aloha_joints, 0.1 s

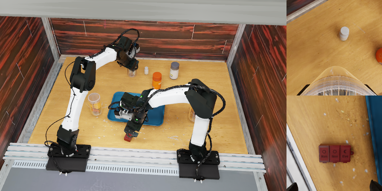R joints 71 92 61 -44 0 -1, 106 6 86, 8 24 -97, 95 -30 0, 92. L joints -26 129 113 -37 3 6, 520 45 138, 52 -31 -80, -54 -84 -2, 64. Camera -606 -72 1093, 68 3 -73, 5 -100 1
[-0.457, 2.247, 1.967, -0.645, 0.055, 0.102, 0.69, 1.235, 1.603, 1.056, -0.759, -0.005, -0.018, 0.99]

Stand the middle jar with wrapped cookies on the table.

[-0.430, 2.380, 2.123, -0.697, 0.082, 0.116, 0.65, 1.235, 1.603, 1.056, -0.759, -0.005, -0.018, 1.00]
